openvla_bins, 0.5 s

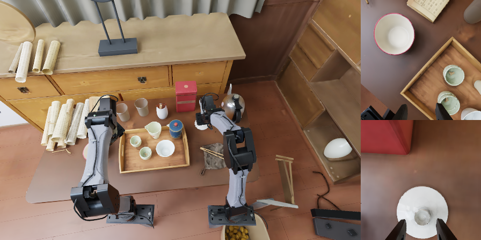R 129 -4 1085, -8 7 99, 99 -13 9, 38. L -305 81 838, -26 34 90, 66 -63 42, 35. Camera 968, 0 -54 -84

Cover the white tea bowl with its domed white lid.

128 128 128 128 128 128 105 128 128 128 128 129 128 98
